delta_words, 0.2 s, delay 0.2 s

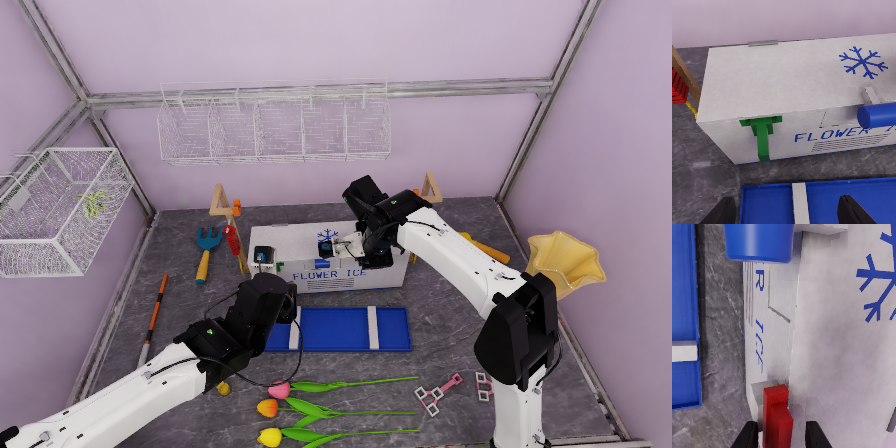R 66 636 476, -11 93 36, -13 -37 92, 30. L -129 613 379, 5 53 85, 100 0 -6, 61. Camera 809, -1 74 67, 100 1 0

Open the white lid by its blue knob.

R right 11 up 51 near 5 tipaway 8 cw 6 tipleft 7 open 1 L right 6 up 11 away 4 tipnear 1 tipright 1 close 1
